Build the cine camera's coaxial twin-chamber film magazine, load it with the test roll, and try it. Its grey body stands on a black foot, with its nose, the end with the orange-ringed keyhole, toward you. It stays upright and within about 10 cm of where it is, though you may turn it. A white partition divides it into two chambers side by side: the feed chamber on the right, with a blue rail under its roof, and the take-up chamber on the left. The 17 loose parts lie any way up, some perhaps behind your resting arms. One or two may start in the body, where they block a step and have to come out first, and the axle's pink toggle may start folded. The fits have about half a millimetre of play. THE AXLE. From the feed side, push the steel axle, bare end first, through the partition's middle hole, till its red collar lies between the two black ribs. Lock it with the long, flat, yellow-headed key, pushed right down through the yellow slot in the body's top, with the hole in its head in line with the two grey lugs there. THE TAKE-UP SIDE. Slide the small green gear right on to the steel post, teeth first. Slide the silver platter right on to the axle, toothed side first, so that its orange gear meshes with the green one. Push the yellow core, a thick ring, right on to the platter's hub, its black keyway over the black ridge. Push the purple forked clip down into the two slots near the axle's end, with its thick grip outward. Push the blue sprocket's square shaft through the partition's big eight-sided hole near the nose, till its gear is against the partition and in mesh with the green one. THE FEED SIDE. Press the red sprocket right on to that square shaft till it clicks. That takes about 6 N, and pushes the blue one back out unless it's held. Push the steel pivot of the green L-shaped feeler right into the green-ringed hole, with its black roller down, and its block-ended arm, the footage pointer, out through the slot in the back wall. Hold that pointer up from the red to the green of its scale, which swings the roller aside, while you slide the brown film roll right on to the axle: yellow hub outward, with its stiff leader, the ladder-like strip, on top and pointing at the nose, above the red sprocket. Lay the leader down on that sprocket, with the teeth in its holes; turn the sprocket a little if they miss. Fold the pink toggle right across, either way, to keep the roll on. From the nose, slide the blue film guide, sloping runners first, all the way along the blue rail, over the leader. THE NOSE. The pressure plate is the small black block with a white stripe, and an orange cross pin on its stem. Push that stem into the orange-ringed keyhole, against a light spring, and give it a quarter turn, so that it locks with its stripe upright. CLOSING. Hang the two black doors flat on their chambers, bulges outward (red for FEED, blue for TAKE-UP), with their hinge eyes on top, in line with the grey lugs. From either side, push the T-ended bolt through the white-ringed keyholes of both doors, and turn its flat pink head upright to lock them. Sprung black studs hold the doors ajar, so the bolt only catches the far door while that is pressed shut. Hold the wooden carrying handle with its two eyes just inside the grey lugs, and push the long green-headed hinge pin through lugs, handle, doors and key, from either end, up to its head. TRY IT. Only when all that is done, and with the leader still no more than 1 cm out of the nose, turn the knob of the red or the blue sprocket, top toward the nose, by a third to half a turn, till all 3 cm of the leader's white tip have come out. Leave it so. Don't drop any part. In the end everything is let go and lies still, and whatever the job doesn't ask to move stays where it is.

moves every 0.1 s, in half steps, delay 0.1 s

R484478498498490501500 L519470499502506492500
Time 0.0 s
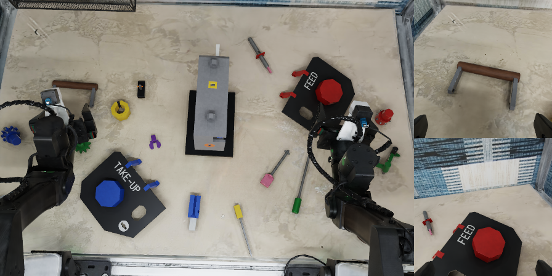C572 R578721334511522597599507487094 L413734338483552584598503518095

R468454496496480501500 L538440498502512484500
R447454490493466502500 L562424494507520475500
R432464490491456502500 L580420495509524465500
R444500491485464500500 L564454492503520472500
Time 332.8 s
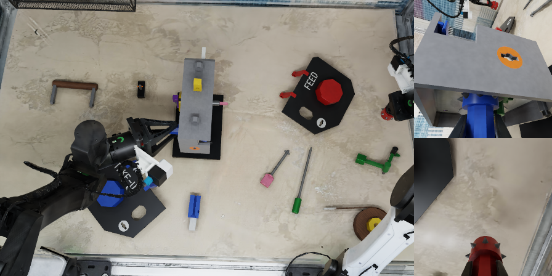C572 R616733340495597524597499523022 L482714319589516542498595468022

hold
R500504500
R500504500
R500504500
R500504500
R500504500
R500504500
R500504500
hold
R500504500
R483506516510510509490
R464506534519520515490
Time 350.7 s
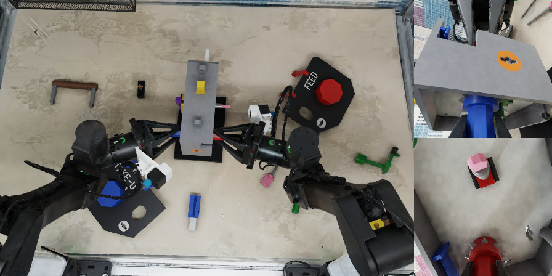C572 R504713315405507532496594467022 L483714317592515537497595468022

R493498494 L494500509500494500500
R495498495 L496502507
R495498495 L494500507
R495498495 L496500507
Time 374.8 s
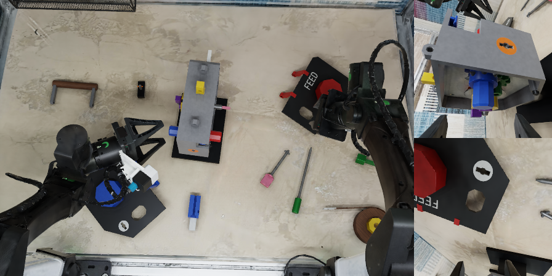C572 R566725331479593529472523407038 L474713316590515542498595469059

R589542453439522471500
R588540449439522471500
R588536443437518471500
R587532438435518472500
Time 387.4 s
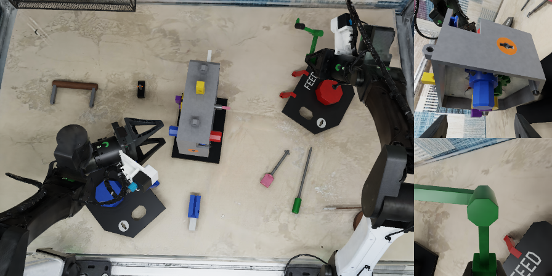C572 R563723368455568557588546514020 L474713316590515542498595469059

R462484525528478503490
R468488520521482506490
R471492517517484507490
R471490517517486507490
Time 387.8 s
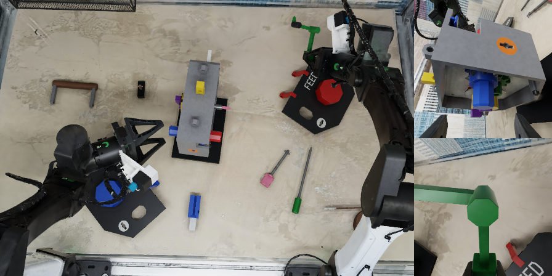C572 R562722369453566559587544521020 L474713316590515542498595469059

R471492517517486507490
R475492516515488506490
R482490514512492503490
R491490510510496503490
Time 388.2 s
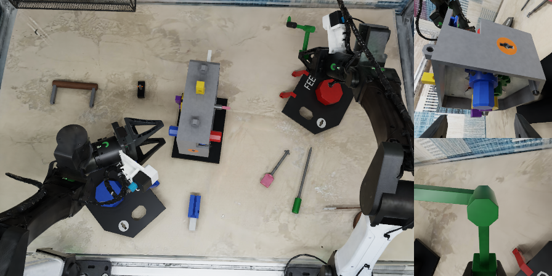C572 R559723371448562559585545527020 L474713316590515542498595469059

R498490508506498500490
R503494505
R504496501
hold
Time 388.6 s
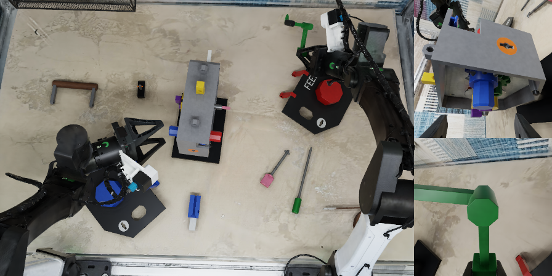C572 R558722372447560560584545530020 L474713316590515542498595469059

hold
hold
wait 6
R492492508511490497490
R482486514525480492490
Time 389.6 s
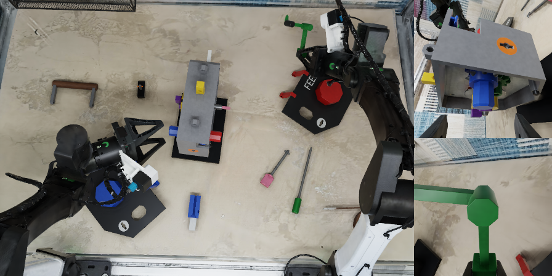C572 R558722371447560560585544530020 L474713316590515542498595469059

R473482517536470491490
R464480519542464491490
R458482518544460489490
R455482515547460488490
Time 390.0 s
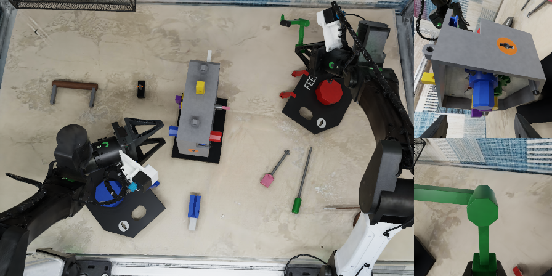C572 R556719374442554561582533547020 L474713316590515542498595469059

R453482512547460488490
R454480510549460488490
R454482508549460488490
R455486505549460488490
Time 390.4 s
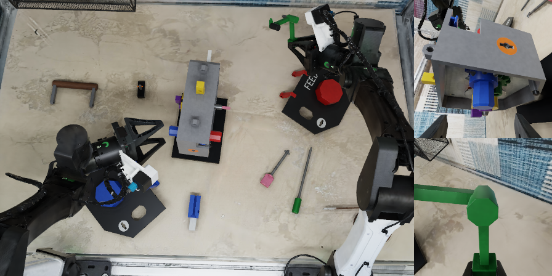C572 R551716376435545561573515566020 L474713316590515542498595469059

R456486503549462488490
R454484500549462488490
R455484498549464488490
R456486494549464488490
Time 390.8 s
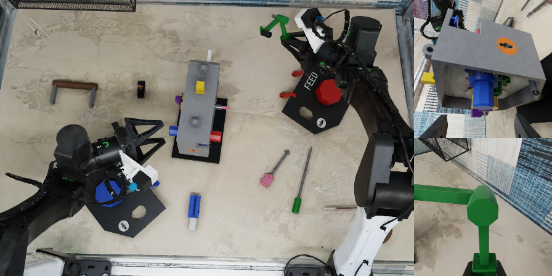C572 R546714377428536559561494579020 L474713316590515542498595469059

R458488493551464489490
R459490491551464489490
R459492489551466489490
R458494487548466490490
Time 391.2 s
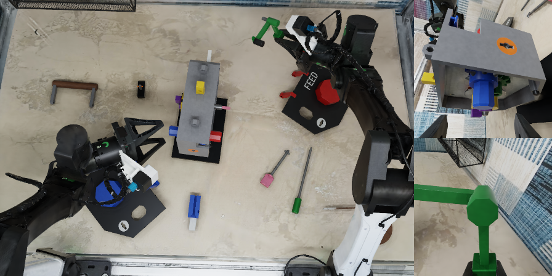C572 R542711378421528555548471583020 L474713316590515542498595469059

R459494483548466490490
R460496481548468490490
R462496479550468491490
R462498479550470491490
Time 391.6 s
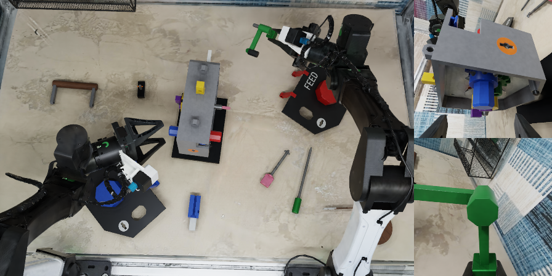C572 R537708377415520549534448579020 L474713316590515542498595469059

R463502478550470491490
R463504476548470490490
R464506472548470490490
R464506472548472490490
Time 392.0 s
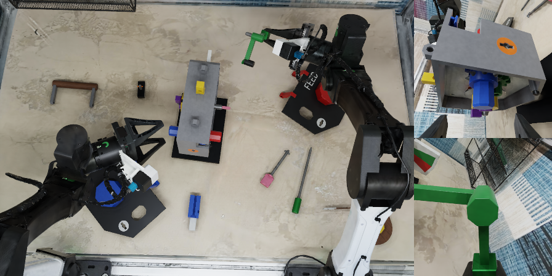C572 R533706375410513542520428566020 L474713316590515542498595469059

R464506472550472493490
R465508470550472493490
R467512468550474493490
R469514467550474493490
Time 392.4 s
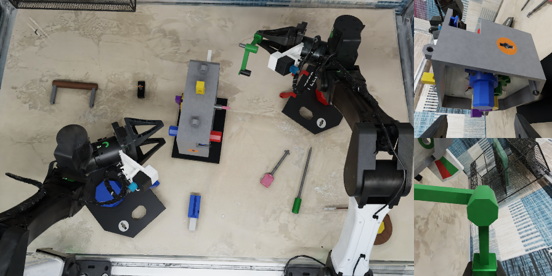C572 R528704373406508533510412547020 L474713316590515542498595469059

R469514467549474495490
R466518466547474494490
R464520465547476494490
R464518465547476494490
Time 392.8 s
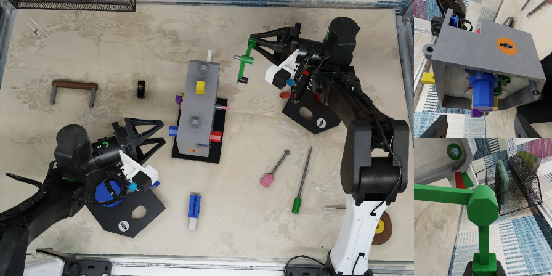C572 R524703369403503524502403522020 L474713316590515542498595469059

R464518472536482497490
R466520481523488498490
R470522488513492499490
R473520491506494500490
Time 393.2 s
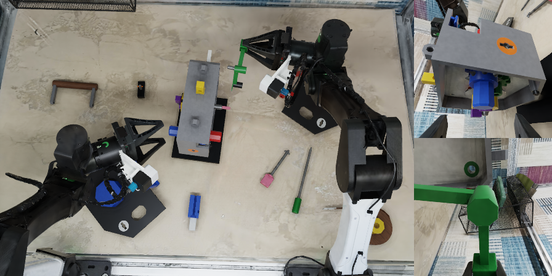C572 R520703367401501517499400504020 L474713316590515542498595469059

R475520493504496499490
R477518494502496499490
R476516496502496499490
R480514499
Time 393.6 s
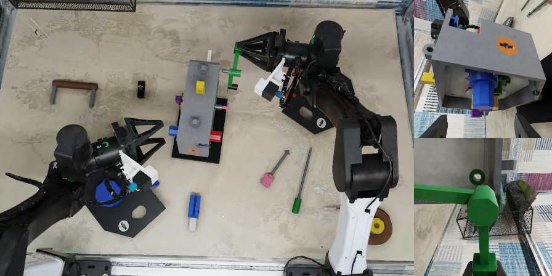C572 R517703366401501515499400500020 L474713316590515542498595469059

R485516500
R492516500
R494516500494500500490
R494516500494500500490
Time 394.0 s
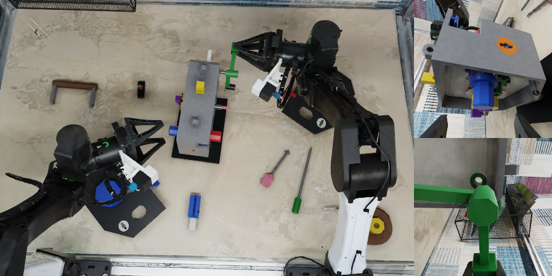C572 R516703365401501514499400498020 L474713316590515542498595469059

R494516500494502500490
R494514500494502500490
R496508499
R498506499
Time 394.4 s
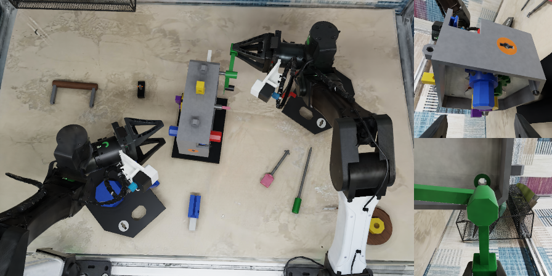C572 R515704365401501513499400499020 L474713316590515542498595469059

R500508500
R502508501
R502508501
R500506500
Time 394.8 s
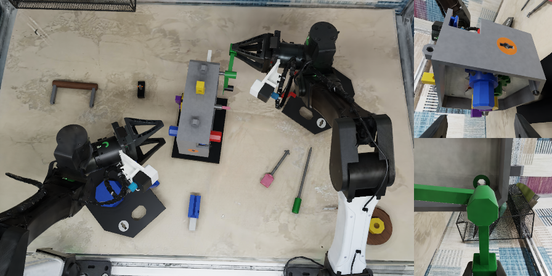C572 R515705365401501514499400500020 L474713316590515542498595469059

hold
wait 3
R494500500
R487500503
R487500503
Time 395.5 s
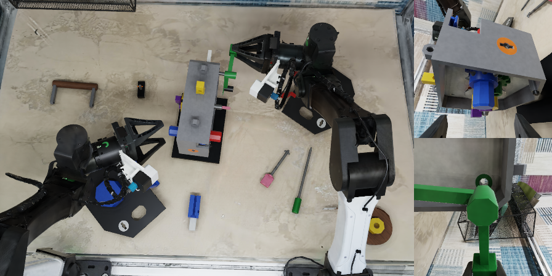C572 R514705365401501514499400501020 L474713316590515542498595469059

R484500504
R484496506500500500490
R488494507
R485490508
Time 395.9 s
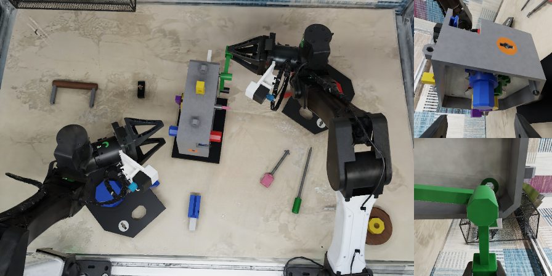C572 R512707365401502514499400502020 L474713316590515542498595469059

R483488508
R485486510
R489484510
R495484509
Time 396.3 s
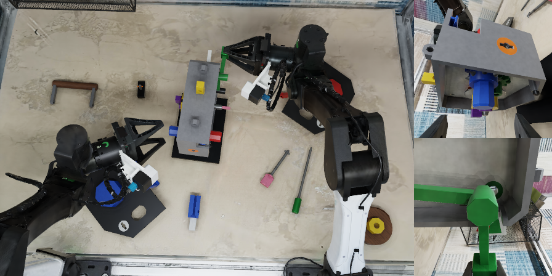C572 R510708365401502514499400502020 L474713316590515542498595469059

R498486508
R498486508
R498486508
R498486508
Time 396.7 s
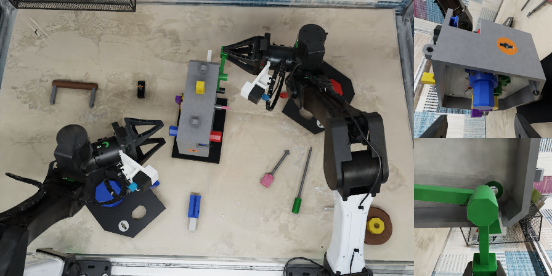C572 R510707366401502513499400502020 L474713316590515542498595469059

R498488506
R499492504
hold
hold
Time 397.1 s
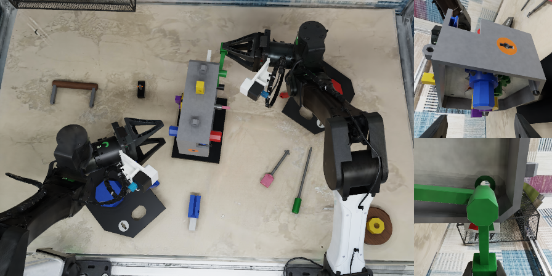C572 R509706367401501514499400501020 L474713316590515542498595469059

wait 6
R499500496498498501490
R497500495
R497500497
R497500497
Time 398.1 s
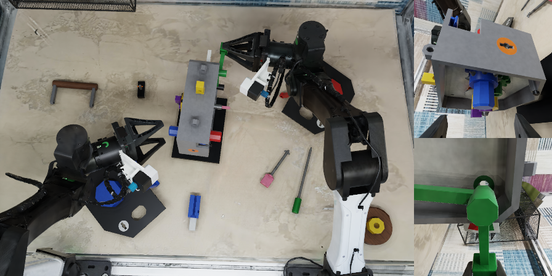C572 R509706367401501514499400503020 L474713316590515542498595469059

R497500497
R497500497
R492500498
R488500499
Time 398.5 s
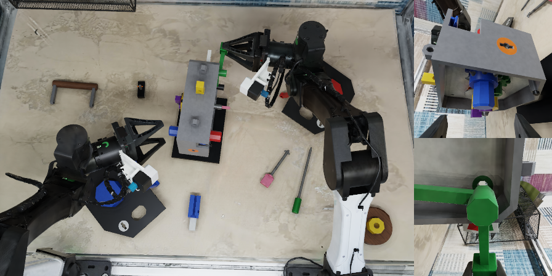C572 R509705367401501514499400503020 L474713316590515542498595469059

R484502500
R483502502
R489500503
R491500504
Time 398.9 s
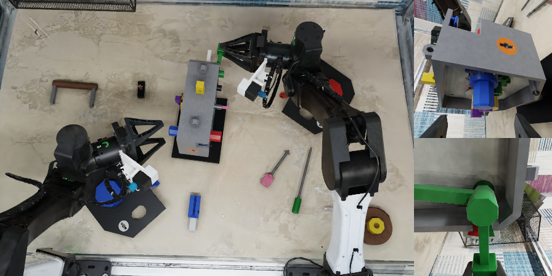C572 R508706366401501514499400503020 L474713316590515542498595469059

R493500502
R495500503
R495500503
R495500503
R495500503
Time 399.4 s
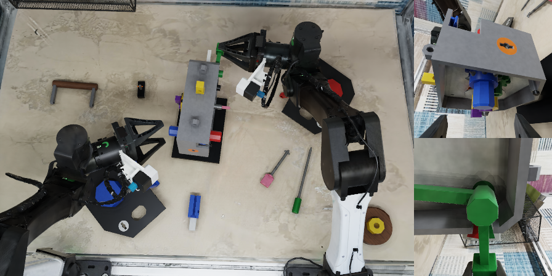C572 R507706367401501514499400503020 L474713316590515542498595469059

hold
hold
hold
hold
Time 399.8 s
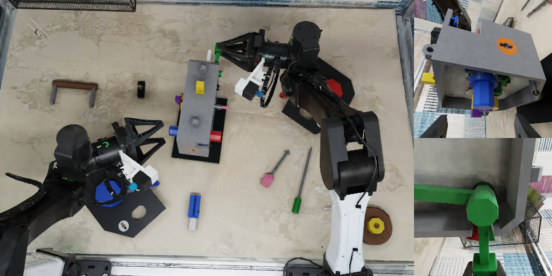C572 R506706367401501514499400502020 L474713316590515542498595469059

R498500501
R494500500
R489500501
R487500501500498500490
R490500499
R494500498
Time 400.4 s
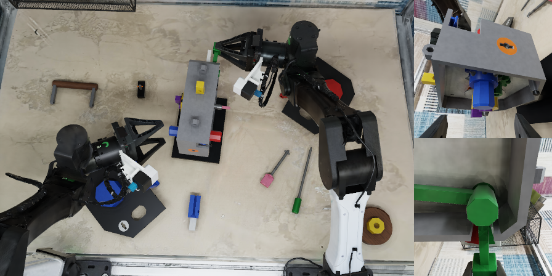C572 R505706367401501513500400502020 L474713316590515542498595469059

hold
hold
R498500499
R496500499
R494500500
R494500500
R494500500
R494500498
R494500498
R496500499
R496500499
R494500498
R496500499
R496500499
R496500499
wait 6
